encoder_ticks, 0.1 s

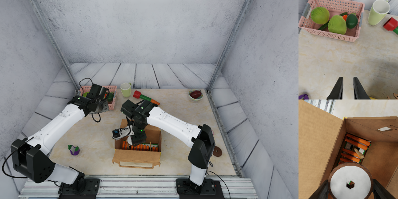R joints 55 102 98 -75 -13 -52, 180 21 202, -8 28 -96, 95 31 1, 66. L joints -23 83 78 -51 -21 -29, 360 220 238, 61 14 -78, 23 -97 0, 18. Camera -145 -56 875, 66 0 -75, 0 -100 1
2676,3204,3165,1192,1895,1456,66,1792,2997,2933,1464,1807,1716,18

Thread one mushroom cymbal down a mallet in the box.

2679,3210,3178,1180,1880,1445,63,1792,2997,2933,1464,1807,1716,18
